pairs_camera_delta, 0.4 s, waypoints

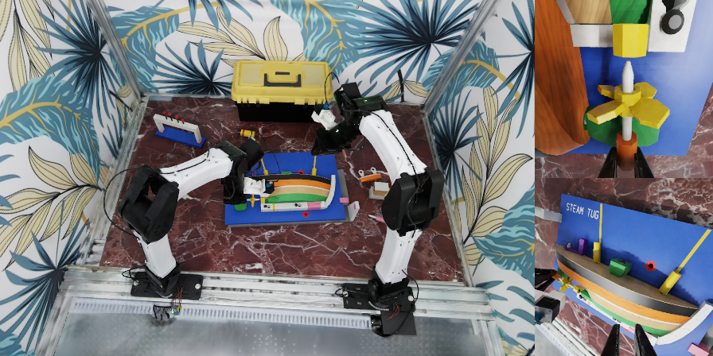R 145 -78 959, -48 37 80, 84 -6 54, 12. L -97 67 1010, -3 49 87, 5 87 -49, 13. Camera 979, 1 -50 -87

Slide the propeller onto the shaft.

R: position x=+0 y=+0 z=+0 grip=-1 | L: position x=+7 y=+1 z=+1 rotation rx=-0.2 ry=+0.0 rz=-0.1 grip=-13
